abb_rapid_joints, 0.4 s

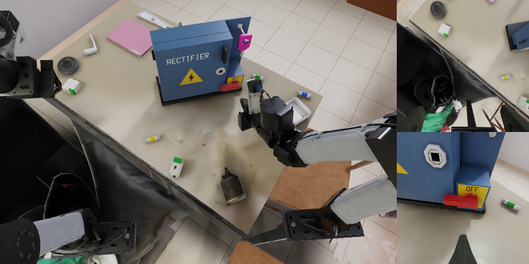R joints 35 92 26 43 17 4, 357 -124 88, 89 27 -37, 31 -95 5, 0. L joints 13 76 98 -85 5 11, 266 359 304, 47 2 -88, 2 -100 -1, 92. Camera -60 53 693, 46 -5 -88, -6 -100 2
T_ROB_R: MoveAbsJ [34.5,91.8,25.9,43.0,16.6,3.5], vmax, fine, tool0;
T_ROB_R: g_MoveTo 0.0;
T_ROB_L: MoveAbsJ [13.4,75.7,98.3,-85.1,5.3,11.3], vmax, fine, tool0;
T_ROB_L: g_MoveTo 92.2;

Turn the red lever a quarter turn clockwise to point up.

T_ROB_R: MoveAbsJ [37.3,108.3,26.0,65.5,17.5,5.5], vmax, fine, tool0;
